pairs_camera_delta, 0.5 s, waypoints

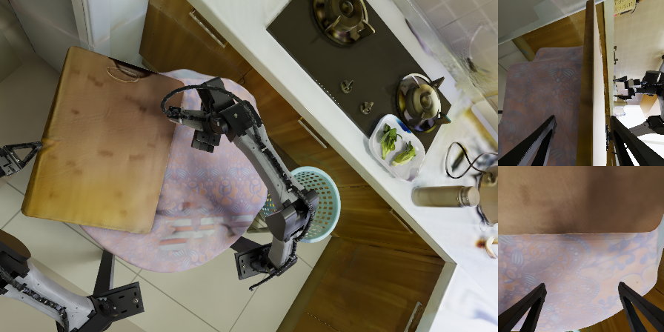R -138 -109 904, -48 -1 88, 21 -97 10, 93. L -547 -48 815, 63 -53 56, 65 -3 -76, 71. Camera 969, 38 -5 -92

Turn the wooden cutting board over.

R: grip=-1 | L: position x=+34 y=-35 z=+15 rotation rx=+1.5 ry=-1.7 rz=+1.7 grip=-1
